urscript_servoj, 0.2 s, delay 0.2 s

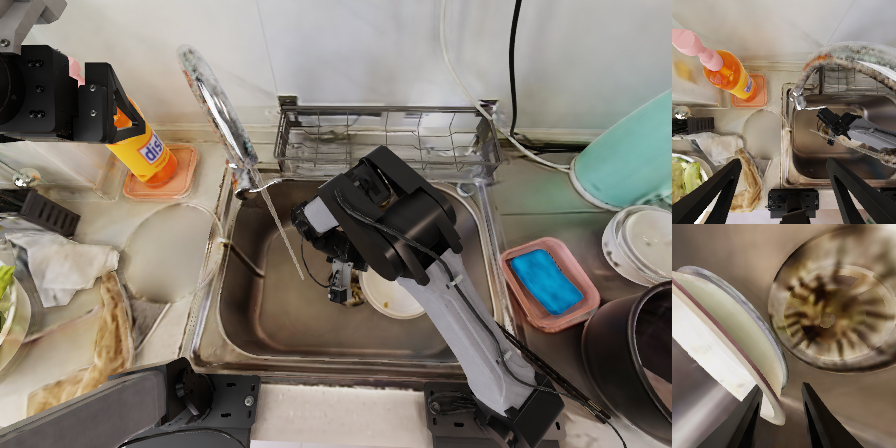R joints 42 150 87 -46 24 -117, 288 -51 53, 3 -50 -87, 31 83 -46, 42. L joints 13 77 99 -84 8 11, 277 274 520, 47 -2 -88, 1 -100 2, 92. Camera 53 3 750, 44 3 -90, 3 -100 -1
servoj([0.7354, 2.6139, 1.5102, -0.7948, 0.4149, -2.0341]) # right
rq_move(139) # right
servoj([0.2306, 1.3380, 1.7197, -1.4622, 0.1351, 0.1871]) # left
rq_move(0) # left

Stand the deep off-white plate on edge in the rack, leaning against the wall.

servoj([0.7354, 2.5942, 1.5126, -0.8454, 0.4073, -2.0291]) # right
rq_move(174) # right
